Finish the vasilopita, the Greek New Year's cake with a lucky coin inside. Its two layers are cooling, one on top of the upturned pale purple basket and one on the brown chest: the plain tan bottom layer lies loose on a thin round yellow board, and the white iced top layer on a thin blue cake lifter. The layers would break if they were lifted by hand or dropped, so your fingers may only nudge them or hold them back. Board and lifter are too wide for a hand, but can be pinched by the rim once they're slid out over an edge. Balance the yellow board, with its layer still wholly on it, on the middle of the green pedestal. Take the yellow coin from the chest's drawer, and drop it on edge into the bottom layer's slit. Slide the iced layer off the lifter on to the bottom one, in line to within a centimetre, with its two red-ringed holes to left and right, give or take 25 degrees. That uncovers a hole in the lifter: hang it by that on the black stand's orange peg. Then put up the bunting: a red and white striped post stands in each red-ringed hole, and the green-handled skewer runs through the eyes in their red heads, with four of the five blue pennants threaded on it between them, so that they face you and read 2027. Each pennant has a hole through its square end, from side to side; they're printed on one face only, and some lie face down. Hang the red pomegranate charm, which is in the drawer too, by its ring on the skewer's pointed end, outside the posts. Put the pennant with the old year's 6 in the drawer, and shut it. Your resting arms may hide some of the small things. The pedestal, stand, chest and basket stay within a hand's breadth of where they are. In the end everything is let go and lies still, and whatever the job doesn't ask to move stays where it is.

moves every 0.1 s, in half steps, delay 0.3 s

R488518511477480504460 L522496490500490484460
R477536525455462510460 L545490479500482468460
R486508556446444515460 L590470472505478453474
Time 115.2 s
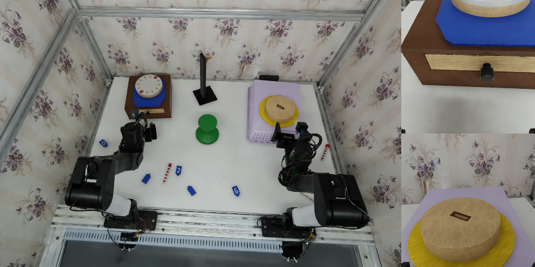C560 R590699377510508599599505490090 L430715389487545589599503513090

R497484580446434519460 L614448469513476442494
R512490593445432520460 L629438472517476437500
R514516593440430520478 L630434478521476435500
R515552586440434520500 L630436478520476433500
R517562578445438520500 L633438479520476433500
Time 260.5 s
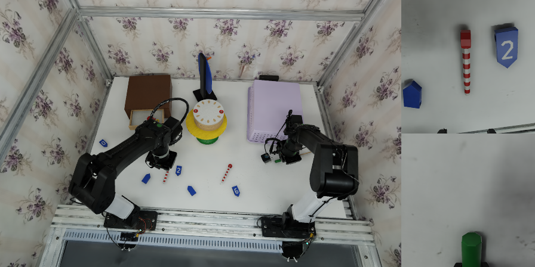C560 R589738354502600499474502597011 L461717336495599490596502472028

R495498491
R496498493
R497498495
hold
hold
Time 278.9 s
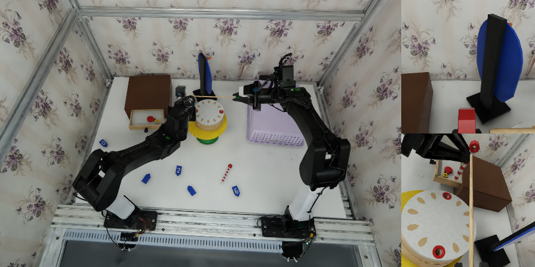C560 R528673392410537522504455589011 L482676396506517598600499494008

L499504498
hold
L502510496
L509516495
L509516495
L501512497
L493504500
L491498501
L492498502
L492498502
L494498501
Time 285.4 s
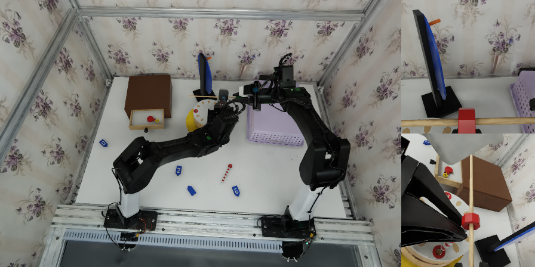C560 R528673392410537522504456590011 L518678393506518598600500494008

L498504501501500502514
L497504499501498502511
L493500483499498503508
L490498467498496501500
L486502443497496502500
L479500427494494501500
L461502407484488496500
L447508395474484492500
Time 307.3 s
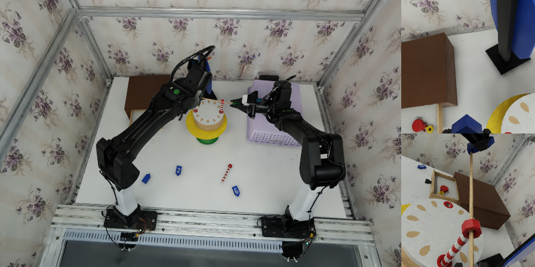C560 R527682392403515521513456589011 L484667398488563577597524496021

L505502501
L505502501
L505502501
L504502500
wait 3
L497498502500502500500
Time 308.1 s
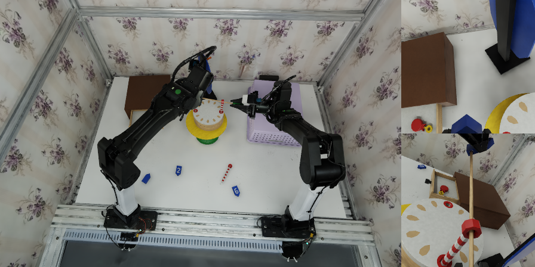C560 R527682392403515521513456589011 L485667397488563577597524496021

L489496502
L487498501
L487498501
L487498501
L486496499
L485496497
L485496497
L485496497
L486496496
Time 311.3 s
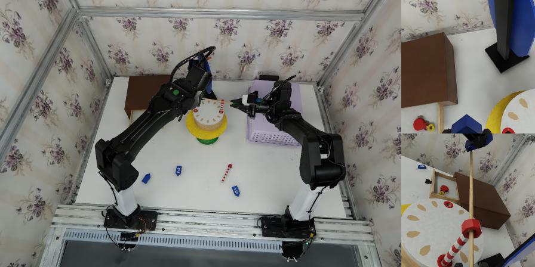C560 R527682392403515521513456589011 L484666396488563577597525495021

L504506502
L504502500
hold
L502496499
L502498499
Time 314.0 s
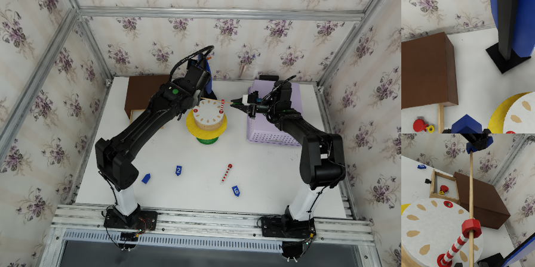C560 R527682392403515521513456589011 L483667397488563577597524495021

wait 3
L505500501
L508502502
L510502501
L512502500
L514502501
L517502502
L515502503
L512502505
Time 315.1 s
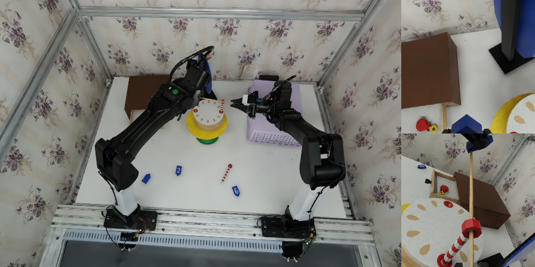C560 R527682392403515521513456589011 L483667397487563577597526496022

L510506506
L509510504
L509512504
L509514504
L509514504
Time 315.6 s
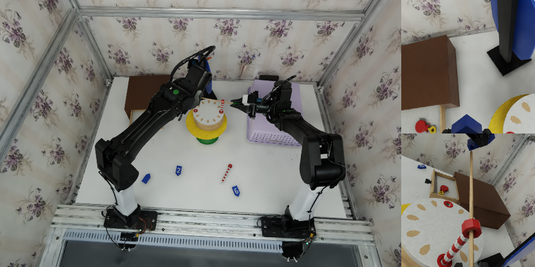C560 R527682392403515521513456589011 L483665397487562578597525496022

L506514503
L504510502
L503504501
hold
hold
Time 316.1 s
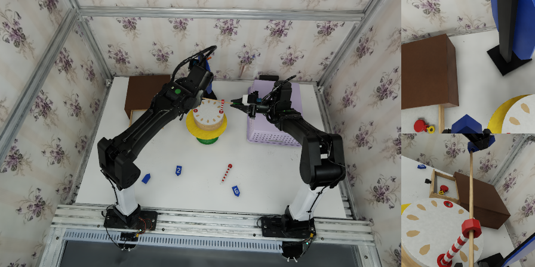C560 R527682392403515521513456589011 L484667398486562577597525496022

hold
L511502498
L520506498499498498500
L533510497
L540512498
L540512498
L534512499
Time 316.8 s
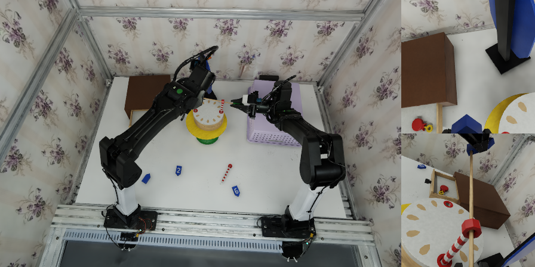C560 R527682392403515521513456589011 L487668397487563576597525496022

L532510500
L532512500
L534510499502498503500
L535510501
L522506501
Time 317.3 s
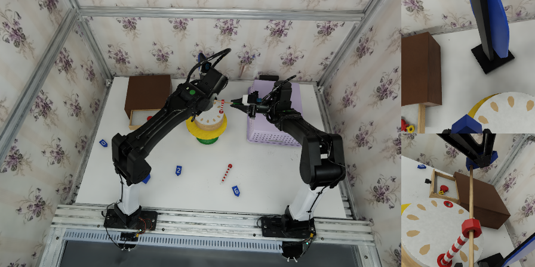C560 R527682392403515521513456589011 L496670397488564576597524495022

L506504503
L494500501
L489500502
L492500502
L490500503
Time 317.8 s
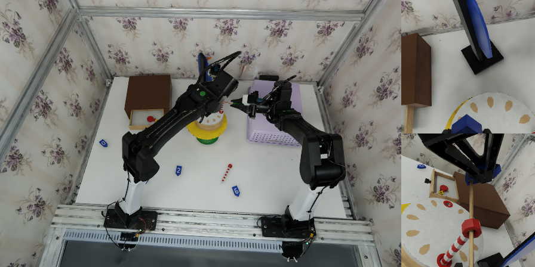C560 R527682392403515521513456589011 L502671397489564576597524494022

L492500502
L496500500
hold
hold
hold
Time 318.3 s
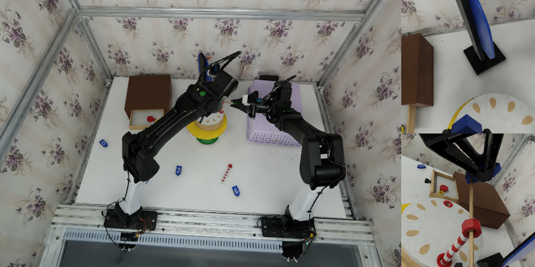C560 R527682392403515521513456589011 L502671397488563577597525495022

hold
hold
L497504499498500501520
L495506496497500502520
L495494482495500503513
L494482469494500506500
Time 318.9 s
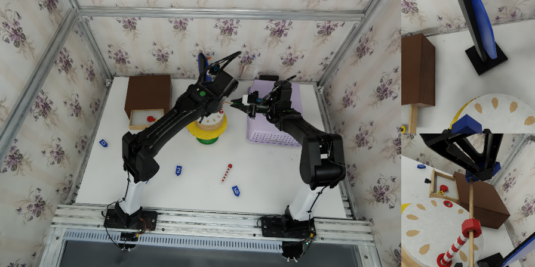C560 R527682392403515521513456589011 L501671397487563577597525496025

L494470457490502503500
L494468450488506502500
L470478432476512502500
L446486413462518501500
L418494388452522497500
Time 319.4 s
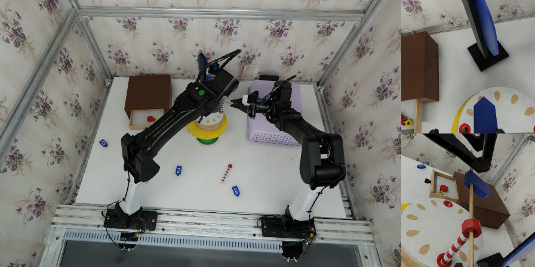C560 R527682392403515521513456589011 L501666393487564576596526495041

L396494371449524492500
L381516365449526492500
L390534369449528492500
L402562377450530494500
L413578384451530496500
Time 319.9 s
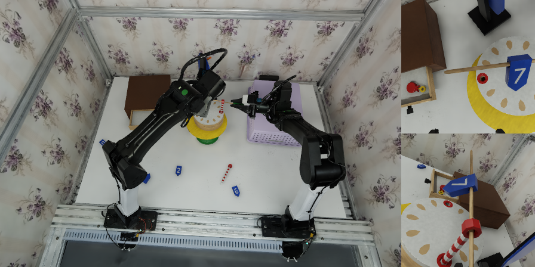C560 R527682392403515521513456589011 L488666378491578561595524483041

L419594390454530496500
L421596395458530494500
L426602404463530491500
L430604411466528489500
L438610420471528489500
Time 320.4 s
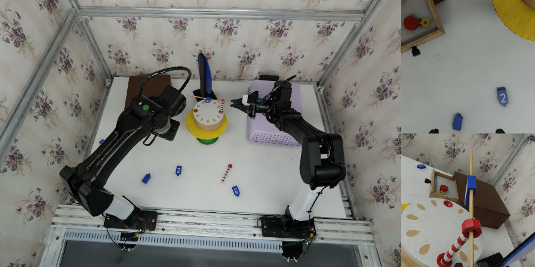C560 R527682392403515521513456589011 L464680355494593536593518468041

L442614427473528490500
L448620433476524491500
L451622438479522491500
L467600450483516491500
L480576461487510489500
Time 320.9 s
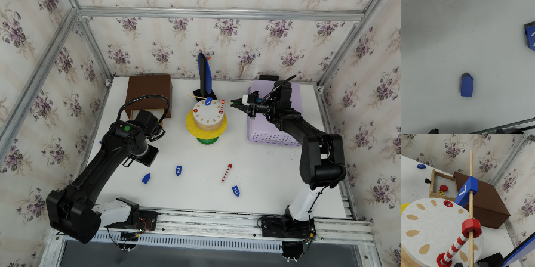C560 R527682392403515521513456589011 L445703338495599513590510458041

L497538479494508490500
L505516485497504490500
L512504489498504489500
L513504486497504490500
L513504486497504490500
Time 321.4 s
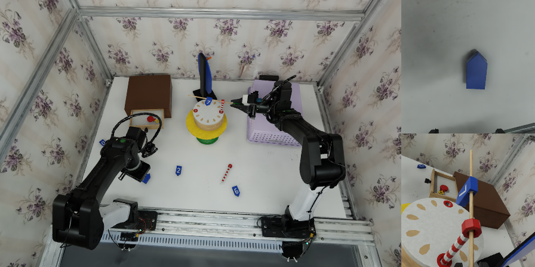C560 R527682392403515521513456589011 L436720330495600501589505454041

L513504486497504490500
L513504486497504490500
L512504484497504490500
L508502486498502492500
L506502490
L503500494
L501502495
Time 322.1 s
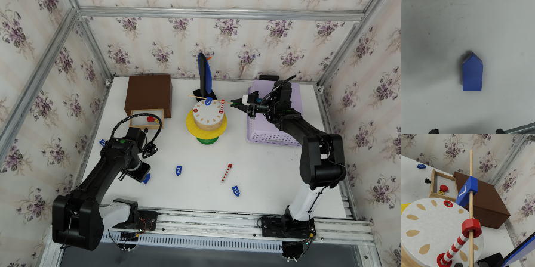C560 R527682392403515521513456589011 L437720329497600502588503453041

L500502496
L498500497
hold
hold
hold
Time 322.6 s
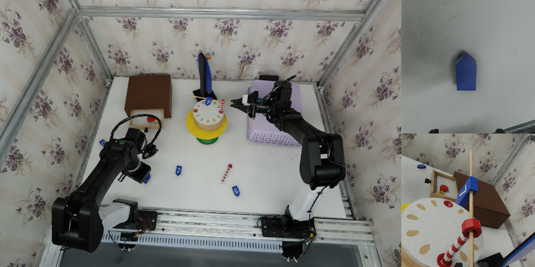C560 R527682392403515521513456589011 L438721328499600501588501452041

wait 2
L507522524506500499500
L515544547512500498500
L517560550509502499500
L520562546507502500500
L517554538509502499500
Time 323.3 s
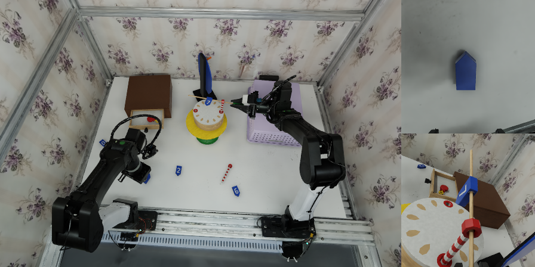C560 R527682392403515521513456589011 L438723329499600501588501452041

L513548531509500499500
L507542521506498499500
L506540515503498501500
L505528509
L503516505501498502500
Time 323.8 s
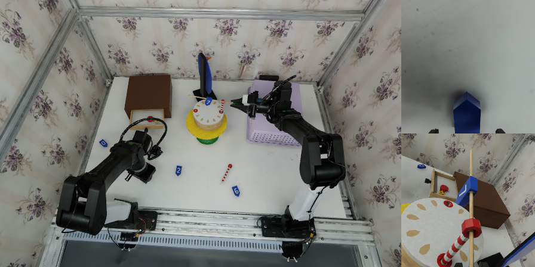C560 R527682392403515521513456589011 L440734333500600501587501451041

L503506505
L503504505
L502504503
L502504503
L502504503
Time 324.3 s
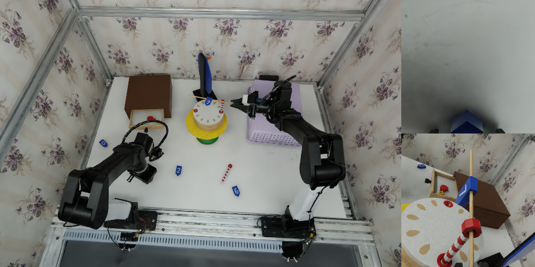C560 R527682392403515521513456589011 L440737333499600500587501451041

L502504503
L502504503
L499504503
hold
hold
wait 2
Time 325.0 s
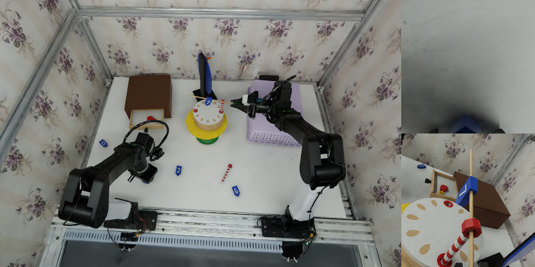C560 R527682392403515521513456589011 L441737333500600501588501452041

L499500498498500501494
L499500498500502500494
L499500498500500500488
L500500500500500500488
L501498502500502500488
L501498502500502500488
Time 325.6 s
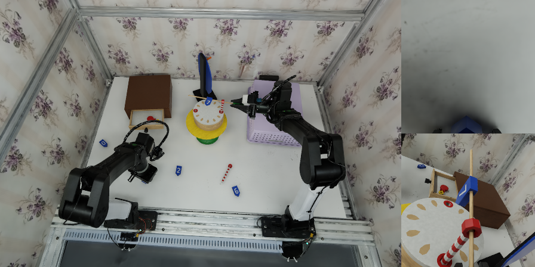C560 R527682392403515521513456589011 L441737333499600501588501452033

L501498502500502500488
L501498502500500500494
L500498500500500500494
L500498500500500500494
L501498502500500500504
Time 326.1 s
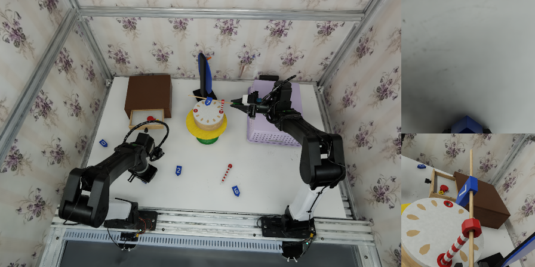C560 R527682392403515521513456589011 L441737333499600500588501452022

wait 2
L495474482494500501500
L488448463489500502500
L490430478497496502500
L496424498505492501500
L514420536520484502500
L531414565532478503500
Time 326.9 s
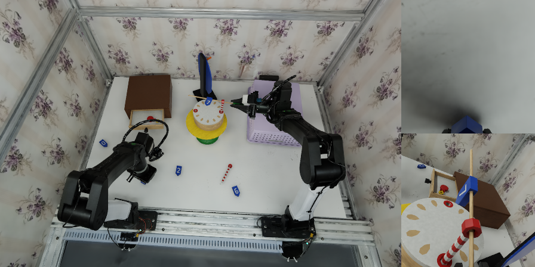C560 R527682392403515521513456589011 L440734331498600498587501452022

L547400590542476501500
L552392604549474502500
L553388608551474501500
L551392609549474502500
L549392610549474502500
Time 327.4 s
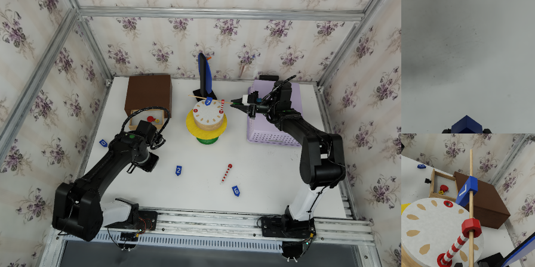C560 R527682392403515521513456589011 L446716342498599516590509458022

L549388615551474501500
L552384615553474500500
L553380617556474500500
L555380616556476500500
L553378617557476499500
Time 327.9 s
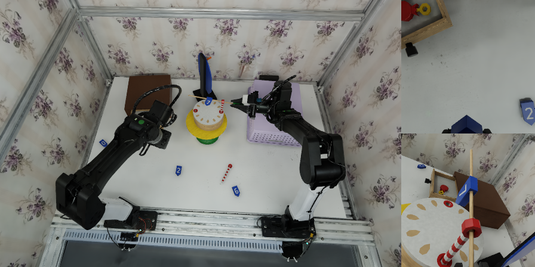C560 R527682392403515521513456589011 L458694362494590543593520471022

L552382611554478497500
L553386605551480496500
L545412591541484495500
L540438581531488494500
L526470566520490495500
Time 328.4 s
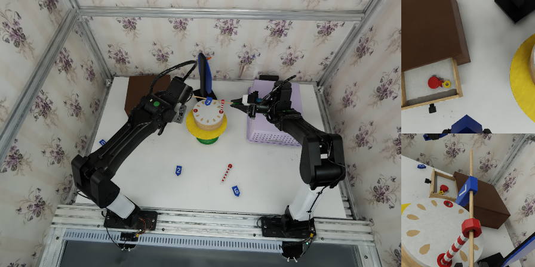C560 R527682392403515521513456589011 L471673382488574566595527487022

L521486557513492495500
L524494542511494496500
L531494530511496496500
L524488521511496496500
L517484518512496493500
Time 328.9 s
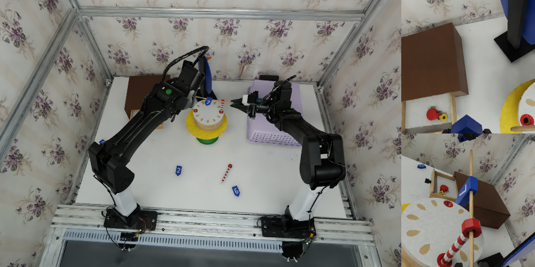C560 R527682392403515521513456589011 L478667394486566574596528493022

L509480516512496493500
L504480516512496493500
L504480516512496493500
L504480516512496493500
L503484514510496494500
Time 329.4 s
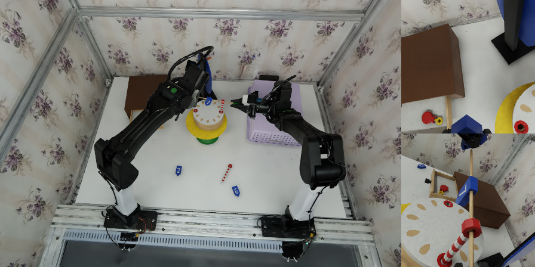C560 R527682392403515521513456589011 L480668396486566573596528493022

L502488511507496496500
L501492506
L501496502
hold
hold
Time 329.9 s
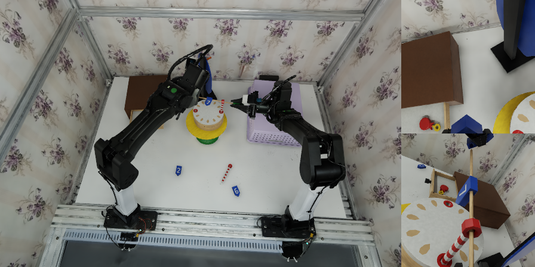C560 R527682392403515521513456589011 L481666398486563576597526496022

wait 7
L503506498
L508512498
L508512498
L505510497
L502508499
L500508500
L500508500
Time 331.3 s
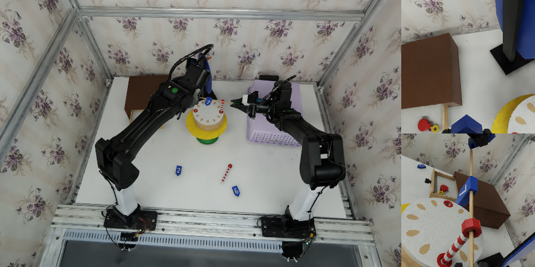C560 R527682392403515521513456589011 L482666398486563577597525496022

L500508500
L500508500
L500508500
L500506500
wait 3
L503504498
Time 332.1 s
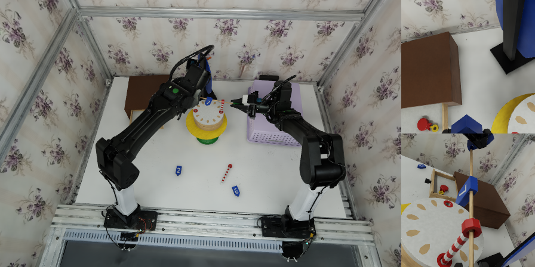C560 R527682392403515521513456589011 L482667398486563576597526497022

L505506497
L508504498
L508502498
L509498499
L509498499
L507494500
L504492500
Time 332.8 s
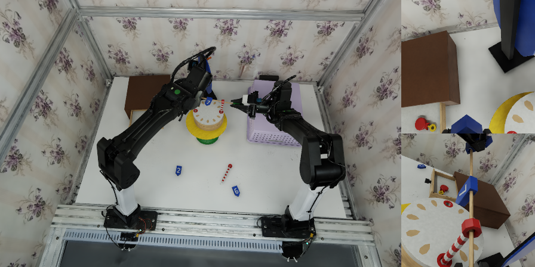C560 R527682392403515521513456589011 L483668397486563576596526496022

L506492499
L506490499
L506490499
L506490499
L506492499
L504496500
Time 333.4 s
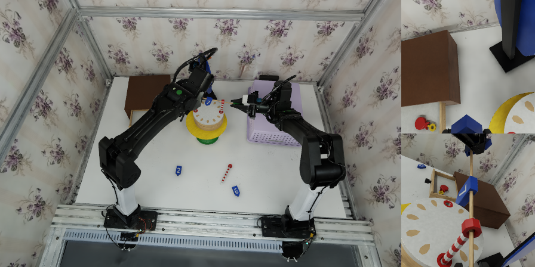C560 R527682392403515521513456589011 L484669397484563576596527497022

hold
hold
hold
hold
hold
